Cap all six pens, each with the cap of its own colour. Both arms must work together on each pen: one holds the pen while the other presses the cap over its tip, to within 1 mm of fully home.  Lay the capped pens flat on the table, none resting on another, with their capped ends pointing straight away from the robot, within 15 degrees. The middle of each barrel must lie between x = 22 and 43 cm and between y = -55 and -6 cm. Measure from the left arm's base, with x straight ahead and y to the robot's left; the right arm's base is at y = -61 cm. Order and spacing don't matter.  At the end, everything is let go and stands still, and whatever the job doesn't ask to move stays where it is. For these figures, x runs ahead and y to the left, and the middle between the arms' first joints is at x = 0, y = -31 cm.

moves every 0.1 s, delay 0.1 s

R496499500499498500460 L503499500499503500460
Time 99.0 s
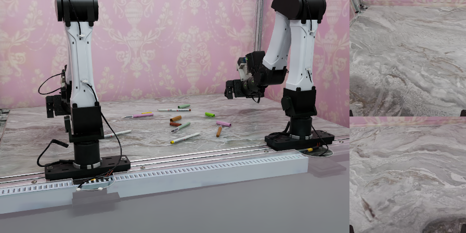C515 R561575610474539588596500529093 L410579559455542579588505548093

R492498501498495499460 L507498501499505499460
R481493502494488498460 L516496502497513498464
R470486505492482497478 L525491504496520498485
R462479508492477496487 L530488505494525498492
R459481505491474495500 L532489505493527498500
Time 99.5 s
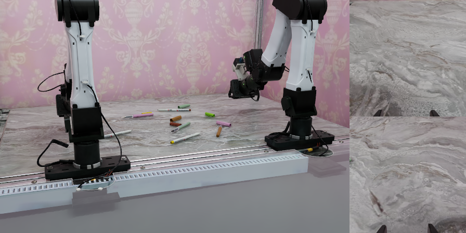C515 R557575611467546582593500538033 L415579559466546582593504537039

R460490500489473493500 L533491506492528498500
R460496496487472492500 L534491507492529499500
R459500494487472491500 L535491506492529499500
R458504493487472490500 L535491505492530500500
R459506491487472489500 L535490504492530500500
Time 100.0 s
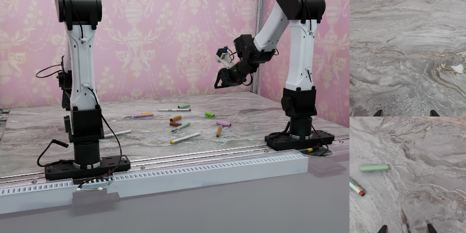C515 R543569616448557564577499564032 L426577561494555583600503506039

R460505491488472489500 L535490503492530501500
R462505492489472489500 L536490502492530501500
R463506491489472488500 L537491501492530502500
R464508490490471488500 L539494500492531502500
R464508488490471487500 L540497498491532502500
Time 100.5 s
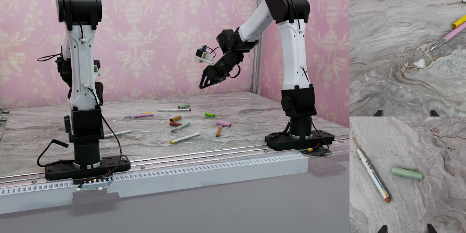C515 R527570618441570539553498585032 L436573563519563575596503473039

R465510487491471487500 L540500497490531502500
R466511486491472486500 L539499496491531502500
R468513485492472486500 L539498495491531502500
R470514485492472485500 L538498494491531503500
R477518484492477488500 L538499494492531503500
